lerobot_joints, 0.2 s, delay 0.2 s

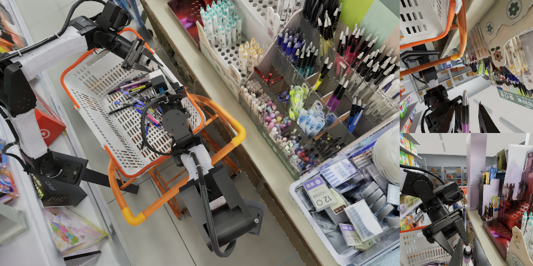R joints 42 79 24 65 7 -1, 310 -58 255, 81 56 18, 57 -82 0, 10. L joints -24 121 98 -44 68 -94, 356 -18 177, -23 -91 -36, 88 -35 32, 26. Camera -11 -356 907, 25 20 -95, 25 -96 -14
{"right_j1.pos": 42.2, "right_j2.pos": 79.0, "right_j3.pos": 24.4, "right_j4.pos": 64.7, "right_j5.pos": 7.4, "right_j6.pos": -1.1, "right_grip.pos": 11, "left_j1.pos": -23.8, "left_j2.pos": 120.6, "left_j3.pos": 97.8, "left_j4.pos": -44.2, "left_j5.pos": 67.8, "left_j6.pos": -94.5, "left_grip.pos": 28}

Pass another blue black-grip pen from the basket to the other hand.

{"right_j1.pos": 41.3, "right_j2.pos": 69.1, "right_j3.pos": 24.8, "right_j4.pos": 48.5, "right_j5.pos": 12.6, "right_j6.pos": 0.2, "right_grip.pos": 0, "left_j1.pos": -21.4, "left_j2.pos": 120.6, "left_j3.pos": 100.8, "left_j4.pos": -56.1, "left_j5.pos": 63.4, "left_j6.pos": -87.0, "left_grip.pos": 29}
